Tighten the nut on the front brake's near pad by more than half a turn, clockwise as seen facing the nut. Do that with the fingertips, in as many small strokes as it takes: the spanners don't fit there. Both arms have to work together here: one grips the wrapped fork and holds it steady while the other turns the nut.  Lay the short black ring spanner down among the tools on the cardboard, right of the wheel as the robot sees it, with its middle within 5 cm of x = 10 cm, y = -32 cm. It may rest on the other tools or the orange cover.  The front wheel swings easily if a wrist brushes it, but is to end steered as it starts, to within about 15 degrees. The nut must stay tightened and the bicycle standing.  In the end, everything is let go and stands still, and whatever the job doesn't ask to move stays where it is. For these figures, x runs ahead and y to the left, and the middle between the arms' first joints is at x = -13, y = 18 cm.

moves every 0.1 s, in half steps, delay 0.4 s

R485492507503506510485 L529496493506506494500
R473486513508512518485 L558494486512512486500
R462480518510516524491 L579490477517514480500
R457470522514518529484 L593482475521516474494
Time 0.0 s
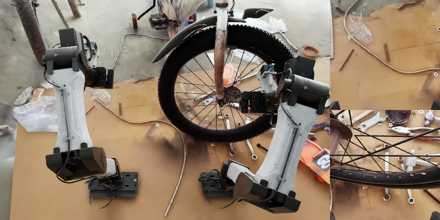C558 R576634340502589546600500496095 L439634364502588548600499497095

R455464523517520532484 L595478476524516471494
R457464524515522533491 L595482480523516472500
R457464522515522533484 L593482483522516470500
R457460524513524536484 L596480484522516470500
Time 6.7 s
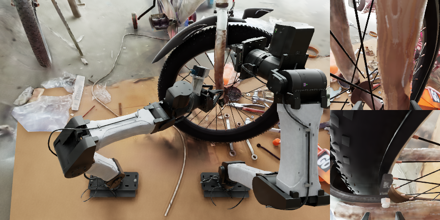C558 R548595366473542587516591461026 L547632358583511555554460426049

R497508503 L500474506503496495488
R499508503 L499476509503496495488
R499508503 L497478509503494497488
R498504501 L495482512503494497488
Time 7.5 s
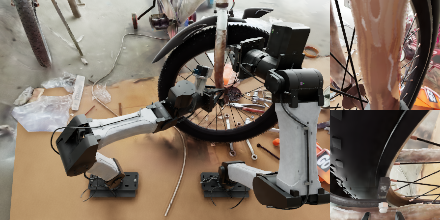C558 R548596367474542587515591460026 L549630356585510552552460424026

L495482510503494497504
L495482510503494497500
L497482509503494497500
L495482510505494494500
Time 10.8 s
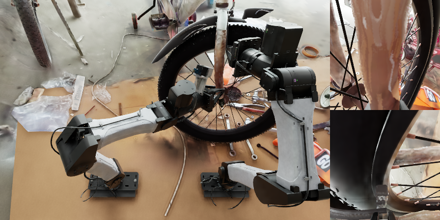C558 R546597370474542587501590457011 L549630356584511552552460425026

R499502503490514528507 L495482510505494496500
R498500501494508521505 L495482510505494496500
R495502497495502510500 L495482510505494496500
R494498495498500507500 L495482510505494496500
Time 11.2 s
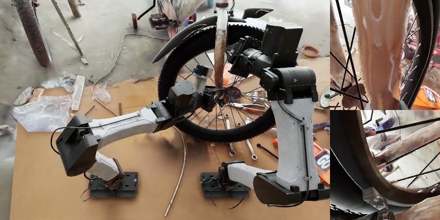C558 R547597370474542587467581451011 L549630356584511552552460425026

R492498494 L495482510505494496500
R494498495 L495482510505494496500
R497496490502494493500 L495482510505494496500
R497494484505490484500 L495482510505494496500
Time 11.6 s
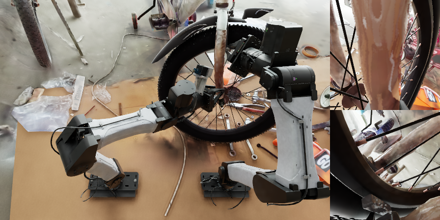C558 R548597371475542587456576451018 L549630356584511552552459425026

R498492482507486477500 L495482510505494496500
R499492484518470444500 L495482510505494496500
R500492485527456414500 L495482510505494496500
R500494487534446390500 L495482510505494496500
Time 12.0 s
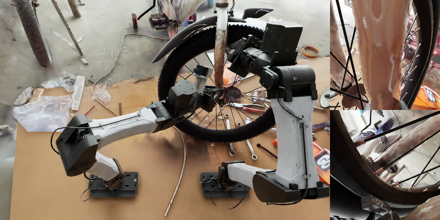C558 R548597371475543587456575451018 L549630356584511552552459425026

R503496489537442379500 L495482510505494496500
R505498490530458404500 L495482510505494496500
R508496491521474435500 L495482510505494496500
R508496493514486458500 L495482510505494496500
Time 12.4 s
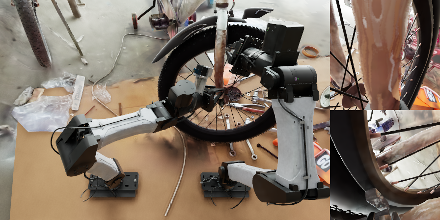C558 R547597370473542586484587453018 L549630356584511552552459425026

R506496494510492472500 L495482510505494496500
R506496494508494479500 L495482510507494496500
R506496494507496481500 L495482510505494496500
R506496494506496486500 L495482510505494496500
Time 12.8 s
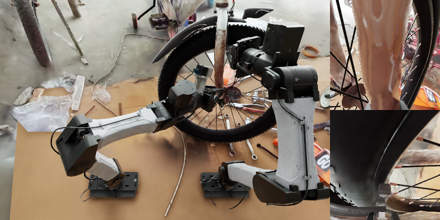C558 R546597369472543586519590461018 L549630356584511552552459425026

R505496494505498488500 L495482510505494496500
R504496499504500492500 L495482510507494496500
R503498501 L495482510507494496500
R505498503 L495482510507494496500
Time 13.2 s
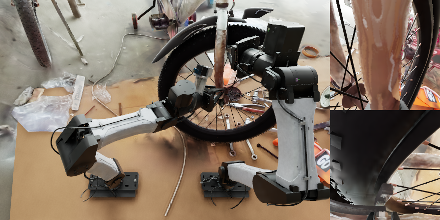C558 R547597369473543586526589464018 L549630356584511552552459425026

R505498503 L495482510507494496500
R503498503 L495482510507494496500
L495482510507494496500
L495482510507494496500
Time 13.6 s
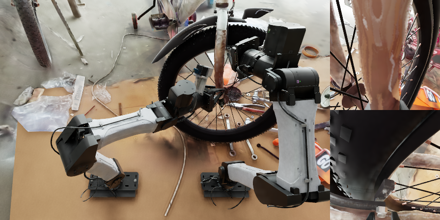C558 R547597368473543586530589466018 L549630356584511552552459425026

L495482510507494496500
L495482510507494496500
R499500504501498497500 L495482510507494496500
R499502509503498495500 L495482510505494496500
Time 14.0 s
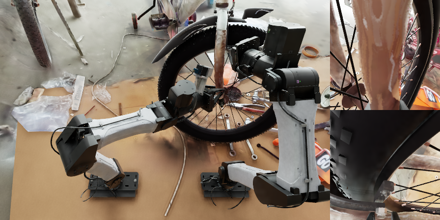C558 R547597368474543586531589465018 L549630356584511552552459425026

R497504511503498495500 L495482510505494496500
R497506516 L497482509505494496500
R496508514 L495482510505494496500
R495512512 L495482510505494496500
R495514510 L495482510507494496500
R494514508 L497482509507494496500
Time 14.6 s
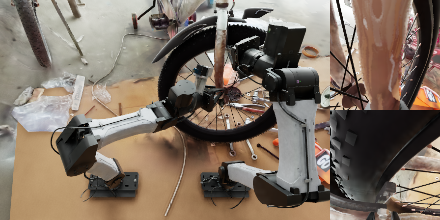C558 R547596369474542587531589467018 L549630356584511552552459425026

R494514508 L495482510505494496500
R496514508502486474500 L495482510505494496500
R496514508510476453500 L495482510507494496500
R497510505509478457500 L497482509505494496500
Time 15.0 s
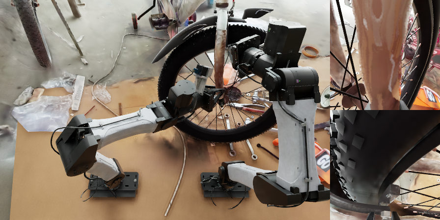C558 R547596369474541588531589468018 L549630356584511552552459425026

R498508501505484471500 L497482509505494496500
R496510499502492487483 L495482510505494496500
R496510499499496496483 L497482509505494496500
R494508500487514540490 L495482510505494496500
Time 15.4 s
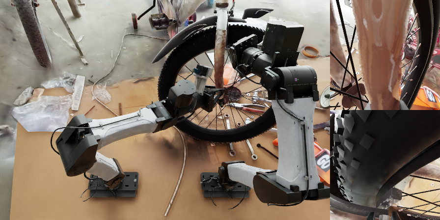C558 R547597370475542587543586472018 L549630356584511552552459425026

R494508500475534579490 L495482510505494496500
R494508500465550614490 L495482510505494496500
R494506500459560635490 L495482510505494496500
R494506500466546605490 L497482509505494496500
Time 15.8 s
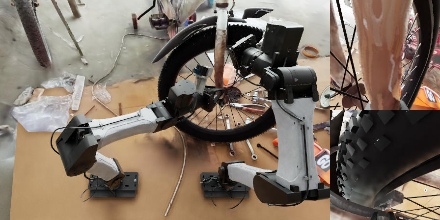C558 R548597370476542588549583474011 L549630356584511552552459425026

R492504502479528572490 L497484509505494496500
R492502502486514542514 L495482510505494496500
R492502502492508528507 L497482509505494496500
R492500502494504521505 L497482509505494496500
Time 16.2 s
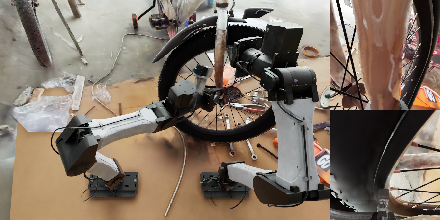C558 R548597370476542588505591458011 L549630356584511552552459425026

R496498501498502513500 L495482510505494496500
R498498501498502507500 L497482509505494496500
L497482509505494496500
L497484509505494496500
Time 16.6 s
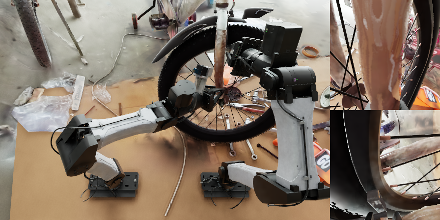C558 R547598370475543587482586453020 L549630356584511552552459425026

R501496496503494491500 L497484509505494496500
R501494489507490481500 L497482509505494496500
R502492487507486475500 L497484509505494496500
R500492485513476456500 L497482509505494496500
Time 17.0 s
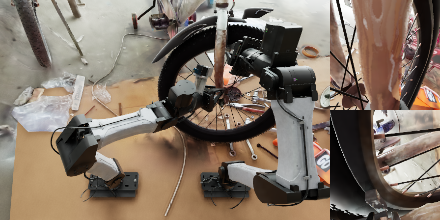C558 R547598370475542587477585452018 L549630356584511552552459425026

R500494485518468438500 L497482509505494496500
R503496489515474447500 L497484509505494496500
R505498488511484463500 L495484510505494496500
R505498490505492477500 L497482509505494496500
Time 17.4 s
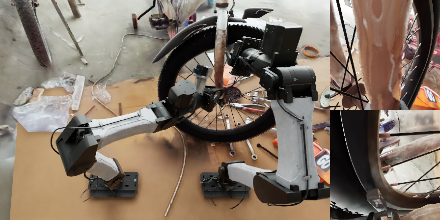C558 R547597370474542587487588454018 L549630356584511553552459425026

R507498489504496486500 L497484509505496496500
R507498489503498489500 L497484509505496496500
R505498490501500491500 L497484509505494496500
R505498490500500494500 L497484509505496496500
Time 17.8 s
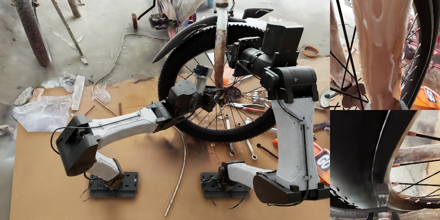C558 R546597370472542587507591458018 L549630356584511553552459425026

R506498492 L497484509505496496500
R505496494 L497482509505494496500
R503498497 L497482509505496496500
L497482509505496496500
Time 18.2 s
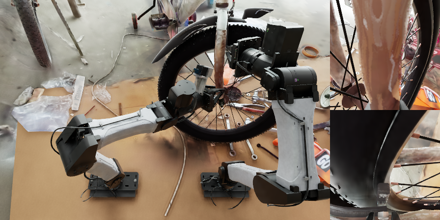C558 R546597369473542586511591459018 L549630356584511553552459425026

L497482509505496496500
L497484509505496496500
L497484509505496496500
R500502506499506509500 L497482509505496496500
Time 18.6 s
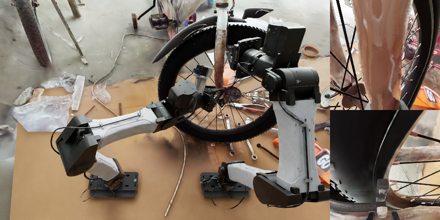C558 R546597368473543586513590459018 L549630356584511553552459425026

R499504509495510518500 L497484509505496496500
R498504513495510518500 L497484509505496496500
R497506516496506514500 L497484509505496496500
R497506516499504509500 L497484509505496496500
R497506516 L497482509505496496500
R496506514 L497482509505496496500
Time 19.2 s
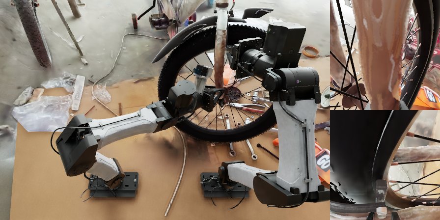C558 R547597368473543586509590458018 L549630356584511553552459425026

R496508514 L497484509505496496500
R495508512 L497484509505496496500
R495508512499502503482 L497482509505496496500
R497508511497502505482 L497484509505496496500
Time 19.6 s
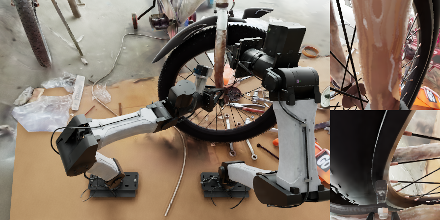C558 R547597369473542587505590458018 L549630356584511553552459425026

R499506511490514528492 L497484509505496496500
R497506511483526554492 L497482509505496496500
R499504509477536572492 L497484509505496496500
R498502507474540584492 L497484509505496496500
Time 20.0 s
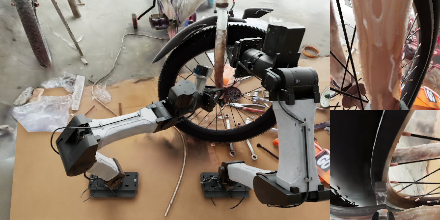C558 R547597369473542587504590457009 L549630356584511553552459425026

R498500507481532565492 L497484509505496496500
R498500507489522543492 L497482509505496496500
R497502509493510523511 L497484509505496496500
R495508510494506513517 L497484509505496496500
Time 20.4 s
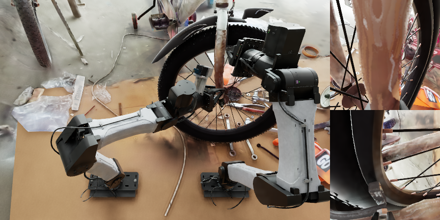C558 R547597369473542587481586453009 L549630356584511553552459425026

R494510508495502506513 L497482509505496496500
R495514506494500502500 L497482509505496496500
R495514506 L497484509505496496500
R497512505 L497484509505496496500
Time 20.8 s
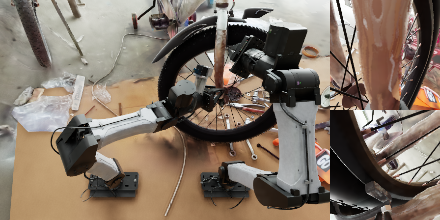C558 R547595369474540588458577453010 L549630356584511553552459425026

R500510500497496490505 L497484509505496496500
R503508495500492481505 L497484509505496496500
R501506491503488476500 L497482509505496496500
R501506489513474443500 L497484509505496496500
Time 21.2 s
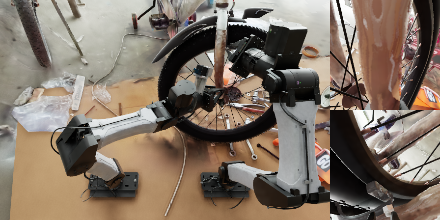C558 R547595369474539588456576453017 L549630356584511553552459425026

R501504489523460415500 L497482509505496496500
R501502489531448392500 L497484509505496496500
R501500485535442380500 L497484509505496496500
R500494479527454407500 L497484509505496496500
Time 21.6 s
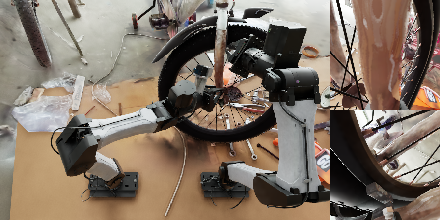C558 R547595369474540588463580453021 L549630356584511553552459425026

R498492475520468437500 L497484509505496496500
R494494475512478465500 L497482509505496496500
R493494473507484477500 L497484509505496496500
R492494473505486484500 L497484509505496496500
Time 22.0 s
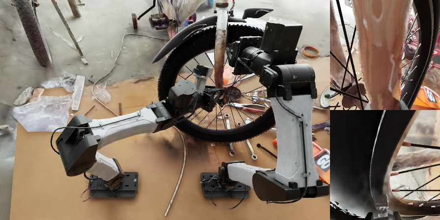C558 R548598372476543587506590457021 L549630356584511553552459425026

R492494473505488488500 L497482509505496496500
R492494473503490491500 L497484509505496496500
R493494477503492495500 L497484509505496496500
R496494487503496497500 L497482509505496496500
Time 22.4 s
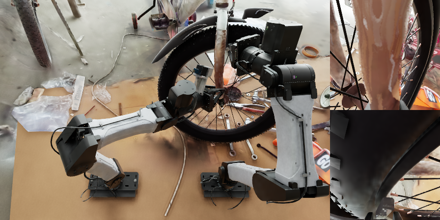C558 R548598372477543587523590463021 L549630356584511553552459425026

R504494499 L497484509505496496500
R506496505 L497484509505496496500
R506496505 L497484509505496496500
R506496505 L497484509505496496500
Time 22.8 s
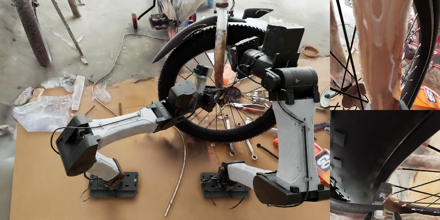C558 R547598368473543586529589465021 L549630356584511553552459425026

R506496505 L497482509505496496500
R504496505 L497484509505496496500
R504496505 L497484509505496496500
R504496505 L497484509505496496500
R503496503 L497484509505496496500
R503498503 L497484509505496496500
L497484509505496496500
L497484509505496496500
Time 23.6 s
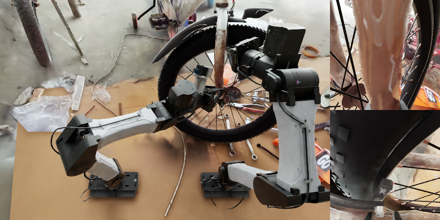C558 R547597368473543586530589466021 L549630356584511553552459425026

L497482509505496496500
L497482509505496496500
L497482509505496496500
L497482509505496496500
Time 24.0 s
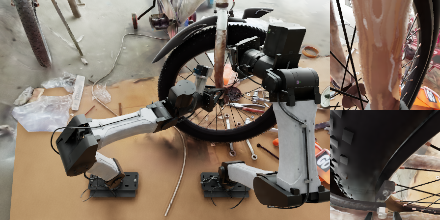C558 R547597368473542587530589466021 L549630356584511553552459425026

L497484509505496496500
L497484509505496496500
R497502503501498496500 L497484509505496496500
R496504508502496493500 L497484509505496496500
R497504511502496493500 L497484509505496496500
R495506512500496494500 L497482509505496496500
R497502509501496496500 L497484509505496496500
R495500506 L497484509505496496500
R496500501 L497484509505496496500
R496500501 L497484509505496496500
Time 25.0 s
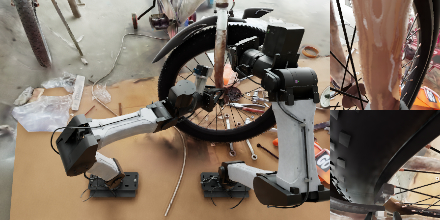C558 R547598370474542587531589466021 L549630356584511553552459425026

R496500501 L497484509505496496500
R494500502509486474500 L497484509505496496500
R496500501514476451500 L497482509505496496500
R497500503513478456500 L497484509505496496500
R496502501507484470500 L497484509505496496500
